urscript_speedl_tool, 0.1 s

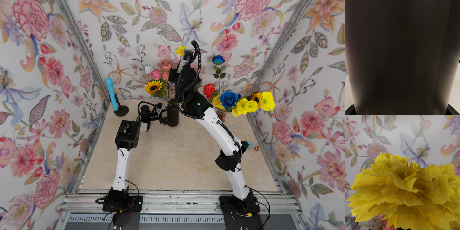R 42 343 580, 1 -16 99, 99 17 1, 3. L -5 769 647, 97 1 26, 26 -1 -97, 86. Camera 881, 1 77 63, 100 -1 0

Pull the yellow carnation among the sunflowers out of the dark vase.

speedl(in_tool([-0.180, -0.035, 0.004, 0.09, -0.50, 0.09]), a=5) # right
rq_move(255) # right
speedl(in_tool([0.000, 0.000, 0.000, 0.00, 0.00, 0.00]), a=5) # left
rq_move(35) # left
